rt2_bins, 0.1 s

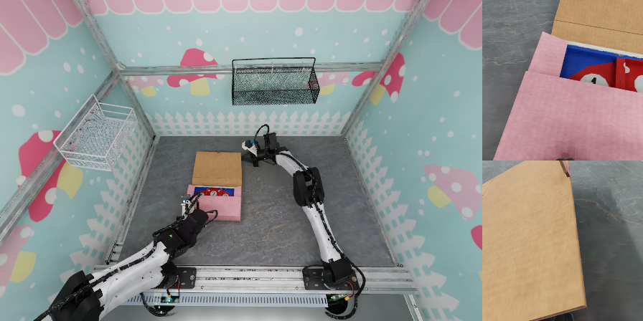R 541 34 44, 4 93 -35, 100 -5 -1, 0. L 241 235 81, 81 13 -57, 17 -99 1, 0. Camera -89 23 881, 59 1 -80, 1 -100 -1

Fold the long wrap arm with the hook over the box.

0 128 130 128 128 128 128 255 128 128 127 128 129 128 255
